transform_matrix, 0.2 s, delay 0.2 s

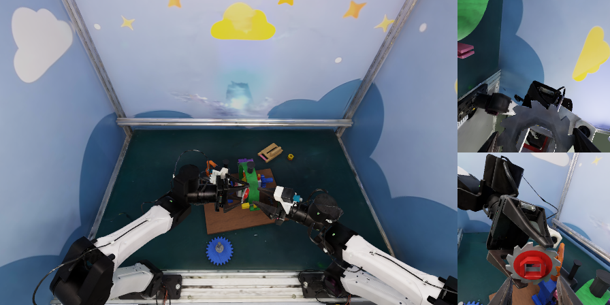R 199 -46 268, 41 91 2, 89 -41 19, 42. L 216 0 259, 8 -99 -12, 21 -10 97, 67. Camera -132 60 879, 64 -2 -77, -1 -100 2
right matrix: -0.182 0.892 0.414 0.199 0.062 -0.410 0.910 -0.046 0.981 0.191 0.019 0.268; gripper: 0.042
left matrix: 0.974 0.211 0.082 0.216 0.105 -0.105 -0.989 0.000 -0.200 0.972 -0.124 0.259; gripper: 0.067

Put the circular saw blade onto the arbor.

right matrix: -0.161 0.895 0.415 0.192 0.083 -0.407 0.910 -0.060 0.983 0.181 -0.009 0.255
left gripper: 0.054
